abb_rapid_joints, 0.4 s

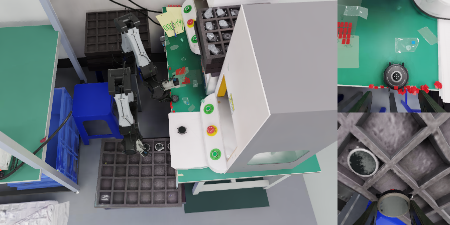R joints -88 96 30 -25 0 -41, 7 -361 -55, 0 1 -100, -73 -68 0, 46. L joints -66 100 54 -26 -33 -66, 224 -121 44, 60 -2 -80, 7 -99 8, 66. Camera 152 -873 1353, 4 44 -90, 100 -8 0
T_ROB_R: MoveAbsJ [-87.8,95.8,30.4,-25.1,0.1,-40.8], vmax, fine, tool0;
T_ROB_R: g_MoveTo 45.7;
T_ROB_L: MoveAbsJ [-65.8,99.8,54.4,-26.3,-32.6,-66.3], vmax, fine, tool0;
T_ROB_L: g_MoveTo 65.8;

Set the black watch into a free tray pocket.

T_ROB_R: MoveAbsJ [-88.0,98.9,28.5,-20.9,-0.4,-39.5], vmax, fine, tool0;
T_ROB_R: g_MoveTo 39.2;
T_ROB_L: MoveAbsJ [-66.3,104.9,55.8,-22.8,-41.5,-62.2], vmax, fine, tool0;
T_ROB_L: g_MoveTo 66.5;
